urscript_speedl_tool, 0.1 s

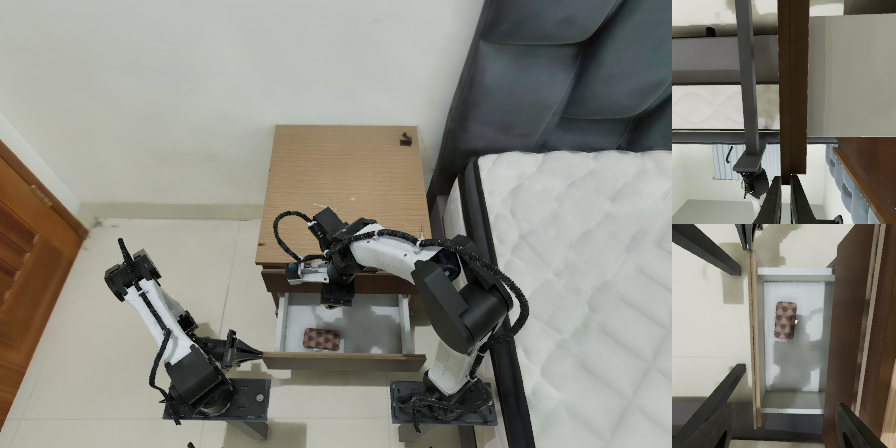R -18 850 383, -25 97 -1, 1 1 100, 70. L -214 1090 306, 96 26 -5, 5 -1 100, 7. Camera 1374, 0 83 56, 100 0 0

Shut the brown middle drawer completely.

speedl(in_tool([0.000, 0.000, 0.000, 0.00, 0.00, 0.00]), a=5) # right
rq_move(66) # right
speedl(in_tool([0.006, 0.086, -0.004, 0.00, 0.00, 0.00]), a=5) # left
rq_move(255) # left
